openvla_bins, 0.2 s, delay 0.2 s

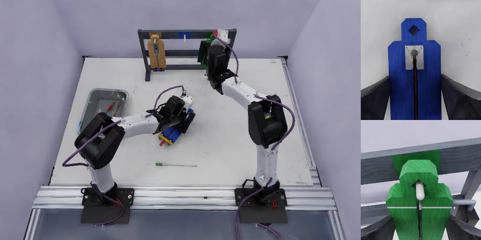R 137 -300 1009, 6 -78 62, 99 11 4, 72. L 1 6 1042, 40 -14 90, 81 52 -28, 72. Camera 966, -1 -46 -89

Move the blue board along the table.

128 128 128 128 128 128 92 129 129 131 129 128 128 93
